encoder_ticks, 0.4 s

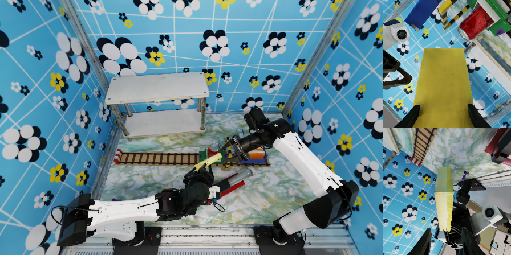R joints 23 89 91 -72 -51 83, 239 -57 285, -11 80 -59, -79 -43 -43, 42. L joints -77 67 43 3 -56 112, 210 21 258, 92 -32 -21, 6 66 -75, 55. Camera -115 62 894, 64 1 -77, 0 -100 -1
2314,3059,3079,1228,1469,2989,42,1175,2816,2542,2077,1411,3325,55

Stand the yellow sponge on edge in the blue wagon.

2391,3037,2990,1404,1525,3105,42,1175,2816,2542,2077,1411,3322,44
